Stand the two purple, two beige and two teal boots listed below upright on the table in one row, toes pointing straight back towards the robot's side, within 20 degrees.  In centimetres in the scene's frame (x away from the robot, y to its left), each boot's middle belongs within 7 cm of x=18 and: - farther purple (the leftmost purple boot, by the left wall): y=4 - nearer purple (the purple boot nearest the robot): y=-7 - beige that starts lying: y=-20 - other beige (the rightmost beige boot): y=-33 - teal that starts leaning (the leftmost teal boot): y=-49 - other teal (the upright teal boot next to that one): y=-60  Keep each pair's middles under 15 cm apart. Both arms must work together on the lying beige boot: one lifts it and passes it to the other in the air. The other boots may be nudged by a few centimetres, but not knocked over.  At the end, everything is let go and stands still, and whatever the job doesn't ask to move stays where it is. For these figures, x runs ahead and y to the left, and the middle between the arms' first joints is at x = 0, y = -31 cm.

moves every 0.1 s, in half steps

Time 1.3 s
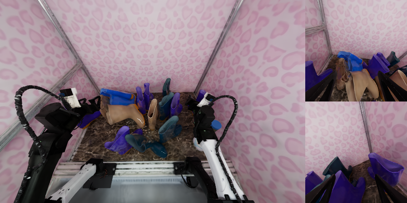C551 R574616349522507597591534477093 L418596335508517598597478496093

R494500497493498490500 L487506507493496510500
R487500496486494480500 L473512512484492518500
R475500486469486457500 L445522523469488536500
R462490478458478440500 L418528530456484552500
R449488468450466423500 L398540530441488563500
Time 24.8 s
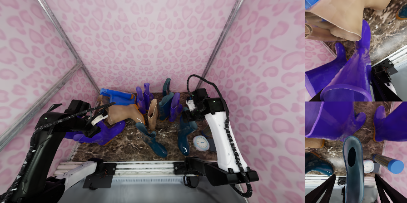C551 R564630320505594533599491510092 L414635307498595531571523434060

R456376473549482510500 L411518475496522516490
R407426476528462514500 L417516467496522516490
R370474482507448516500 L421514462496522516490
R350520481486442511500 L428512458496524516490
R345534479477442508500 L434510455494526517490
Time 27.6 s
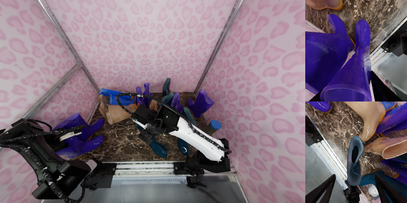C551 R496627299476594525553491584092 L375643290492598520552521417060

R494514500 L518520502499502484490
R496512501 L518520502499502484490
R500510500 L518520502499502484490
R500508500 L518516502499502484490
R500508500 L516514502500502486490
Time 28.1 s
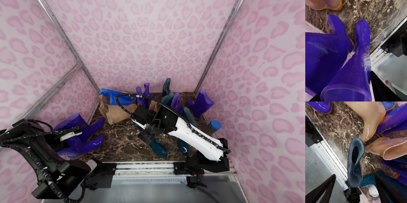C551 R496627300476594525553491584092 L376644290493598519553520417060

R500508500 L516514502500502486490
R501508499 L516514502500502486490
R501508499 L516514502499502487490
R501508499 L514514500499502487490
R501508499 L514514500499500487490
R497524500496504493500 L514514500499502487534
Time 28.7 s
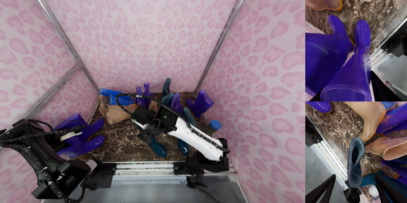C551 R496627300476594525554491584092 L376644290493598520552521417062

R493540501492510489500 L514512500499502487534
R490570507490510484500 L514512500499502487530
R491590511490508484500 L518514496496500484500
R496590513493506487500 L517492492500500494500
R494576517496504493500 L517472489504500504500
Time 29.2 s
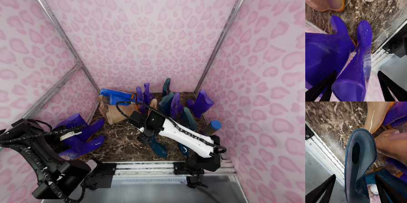C551 R495642300488597520555490583092 L375642291491597523552524418093

R491552517499504499500 L516424485514498526500
R493540515499504499500 L516390479521496541500
R494522511500502500460 L534384489535486536500
R500514508499502499460 L551400501545478523500
R503510506499502499460 L569458530557474484500
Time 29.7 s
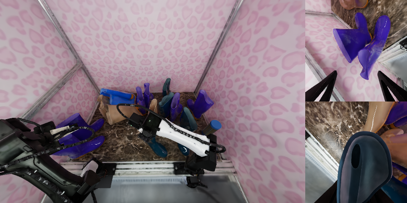C551 R493648302489597520556489582049 L381617290461579547541561432093

R507508504499502496460 L576494557566472455500
R507510501497500497460 L573532583567472426500
R508508500499500496462 L575548600569476410500
R508508500499500496462 L572550605563474399500
R508508500499500496462 L572548608561474393500
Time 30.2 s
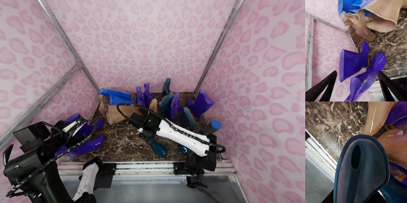C551 R493648302488597521556489582039 L397623304483565574571560463093

R516486502499500499490 L568544607554472386500
R521462502499500501490 L567546603549472382500
R530444499501500504490 L560542593539466377500
R535424499503500509490 L556540585534466374500
R531434497503498509490 L544536574528462372500
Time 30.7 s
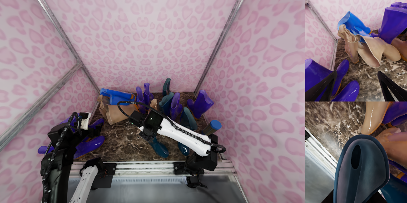C551 R495644302489597520558490581039 L411636319510546588599505486093

R524448496503498509490 L539538565523460369500
R520460495503498509490 L532534553515464373500
R517464495503496509490 L525530546513466379500
R516464496503498509490 L512522535510472401500
R513464496504498510490 L507516527508478422500
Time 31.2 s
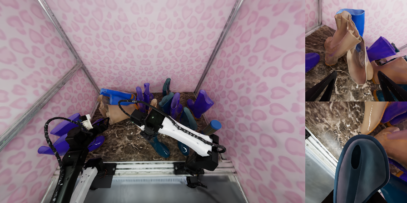C551 R496642302490598519558490581039 L419643326520528594580440500093

R511464497504498510490 L501506518505484451500
R511464497504498510490 L497504514503488472500
R513464499504498510490 L496510510499492484500
R513464499504498510490 L494520508496494493500
R511464497504498510490 L494526506494496497500
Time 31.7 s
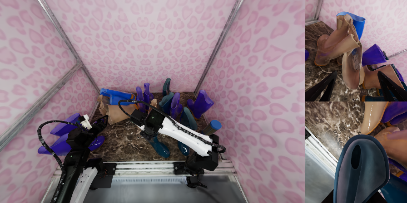C551 R496642302490598519558490581039 L419640328521520596569428500093

R511464497504498510490 L494528506493496499500
R511464497504498510490 L494530506493496499500
R511464497504498510490 L494530506493496499500
R511464497504498510490 L494530506494496500500
R511466497504498510490 L494530506493496501500
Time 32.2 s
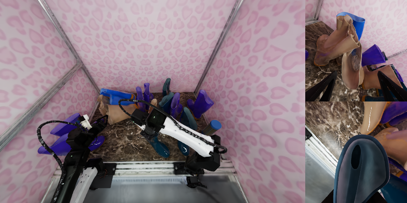C551 R497640302488597520558491581039 L419640328520519596569427500093

R508476500503498506490 L494532506493496501500
R503490500 L494532506492496500500
L494532506492496500500
R496504501 L494532506492498500500
R496504501 L494532506493498501500
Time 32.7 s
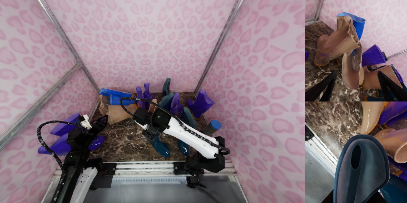C551 R498638301486597521557491581039 L419640328520519596569427500093

R494504503 L496532504493498501500
R494504503 L497532506493496501500
R494504503 L496532504493496501500
R494504503 L494532506492496500500
R494504503 L494532506492496500500
R494504503 L494532506492496500500
R494504503 L494532506492496500500
R494504503 L494532506492496500500
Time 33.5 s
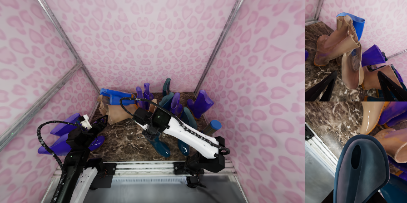C551 R498638301486597521557491582039 L419640328520519596568427500093

R494504503 L494532506492498500500
R494502503 L494530506493498501500
R494502503 L496522504
R496504504 L499514504
R497504503 L500512503
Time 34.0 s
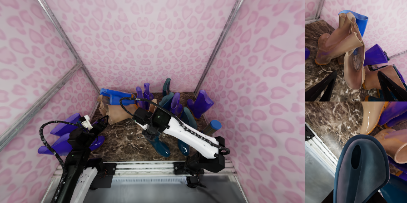C551 R498637302485597521557491582039 L419642328520521596568427502093

R497504503 L499512504
R496504501 L497512503
R496504501 L497512503
R516504502499504499490 L497512503
R535504499497508497490 L497512503
R579502501496522496490 L497514503
R617500500494536494490 L497514503
R634494520499558499490 L497512503
R633492538500574500490 L497512503
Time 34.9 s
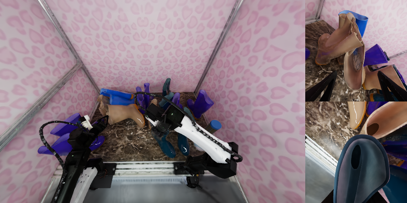C551 R514636305489597523573493568039 L419642328519521596568427502093

R611500551500586500490 L497512503
R590506560501590499490 L497512503
R565526552499582496490 L499512501
R548540543496572493490 L500512503
R527558530493552490490 L500512503
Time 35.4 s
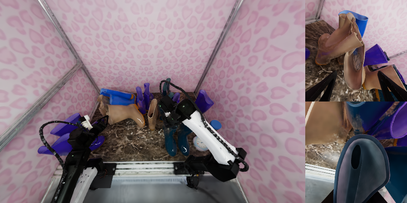C551 R529637315500597526597493525039 L419642328519521596568427502093

R512568524493536490490 L497512503
R505560517494524491490 L497512503
R504548513497516491490 L497512503
R506530511499512493490 L497512503
R507522507499508493490 L497512503
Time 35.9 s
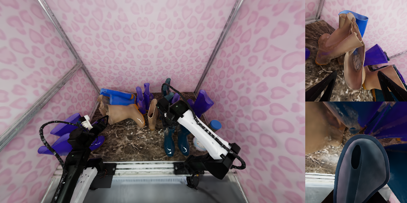C551 R529645318504597523599492515039 L419643328519521596568427502093

R508516503499506493490 L500512503
R510516502497506491490 L500510503
R513516499497506491490 L499510501
R513516499496506490490 L497510503
R511516497496504490490 L499510501
R513516499497504491490 L500508503
R513516499497504491490 L500508503
R513516499497504491490 L499508501
R511514497497504491490 L499508501
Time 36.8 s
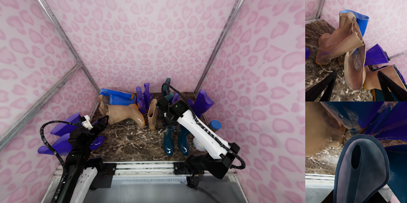C551 R529645318504597523599493514039 L419643328519522596568427503093

R511514497497504491490 L499508501
R511512497497504491490 L500508500
R511510497497504491490 L499508501
R510510496496504493490 L499508501
R510510496496504493490 L499508501
R510510496496504493490 L500508500
R510510496496504493490 L500508500
R510510496496504493490 L500508500
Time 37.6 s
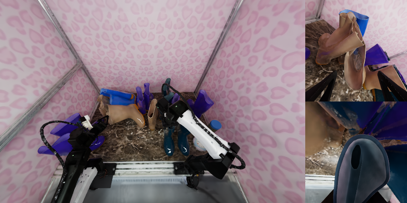C551 R529646318505597524599492513039 L419643328519522596568427503093

R510510496496504493490 L499508501
R509510497497502494490 L499508501
R506508497 L499506501
R506504497 L500504500
L500504500
